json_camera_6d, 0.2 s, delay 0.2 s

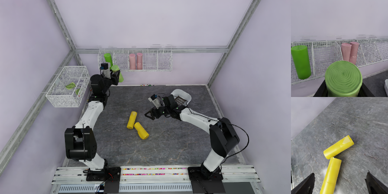R 26 104 863, -78 16 61, 54 -33 78, 75. L -190 -166 797, 35 -77 54, 93 24 -27, 41. Camera 896, 0 -63 -78
{"right": {"position": [0.026, 0.104, 0.863], "rotation": [-0.321, -0.932, -0.170, 0.537, -0.327, 0.778], "gripper": 0.075}, "left": {"position": [-0.190, -0.166, 0.797], "rotation": [-0.077, -0.599, -0.797, 0.934, 0.236, -0.267], "gripper": 0.041}}

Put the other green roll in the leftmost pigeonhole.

{"right": {"position": [0.008, 0.137, 0.871], "rotation": [-0.448, -0.889, 0.098, 0.632, -0.237, 0.738], "gripper": 0.076}, "left": {"position": [-0.256, -0.202, 0.792], "rotation": [-0.035, -0.599, -0.800, 0.993, 0.073, -0.098], "gripper": 0.000}}
